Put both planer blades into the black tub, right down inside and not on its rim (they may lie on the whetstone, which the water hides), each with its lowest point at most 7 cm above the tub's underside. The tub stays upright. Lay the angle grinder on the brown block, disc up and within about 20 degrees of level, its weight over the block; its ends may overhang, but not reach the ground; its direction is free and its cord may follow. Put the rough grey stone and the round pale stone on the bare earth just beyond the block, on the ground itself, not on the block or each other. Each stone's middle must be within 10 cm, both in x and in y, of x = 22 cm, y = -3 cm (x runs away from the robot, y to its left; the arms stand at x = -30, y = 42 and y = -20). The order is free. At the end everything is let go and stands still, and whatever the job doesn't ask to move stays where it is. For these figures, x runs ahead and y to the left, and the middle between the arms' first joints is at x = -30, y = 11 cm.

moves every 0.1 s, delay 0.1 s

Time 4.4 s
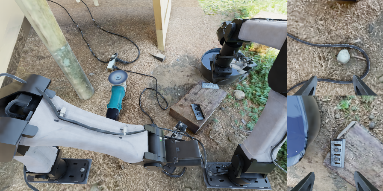C552 R582620368508599513486514402069 L517635288525592530575501434063

L508496501
L508496501
L507496501
L506497501
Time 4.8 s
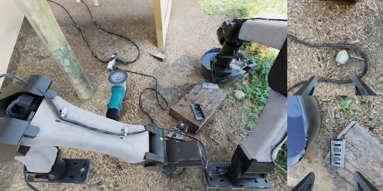C552 R582620368508599513486514402069 L518635287526592530575501434063

L502499502
L500500503
L499500502
hold
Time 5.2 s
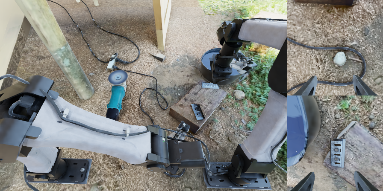C552 R582620368508599513486514402069 L520635288526591531575501434063

hold
hold
hold
R501509501498500501487 L504504497
